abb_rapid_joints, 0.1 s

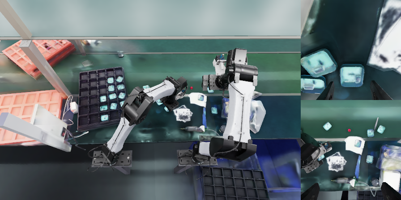R joints -12 78 96 -84 -6 -11, 277 -273 305, 44 1 -90, 0 -100 -1, 95. L joints -47 130 103 -62 0 9, 300 -91 32, 1 -1 -100, -83 -55 0, 56. Camera -150 35 929, 49 -2 -87, -1 -100 1
T_ROB_R: MoveAbsJ [-12.5,77.6,96.4,-83.5,-5.5,-11.1], vmax, fine, tool0;
T_ROB_R: g_MoveTo 94.5;
T_ROB_L: MoveAbsJ [-47.0,129.9,103.2,-62.3,0.1,9.3], vmax, fine, tool0;
T_ROB_L: g_MoveTo 56.2;

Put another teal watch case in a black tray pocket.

T_ROB_R: g_MoveTo 94.6;
T_ROB_L: MoveAbsJ [-47.0,130.2,103.6,-62.2,0.0,9.3], vmax, fine, tool0;
T_ROB_L: g_MoveTo 56.3;
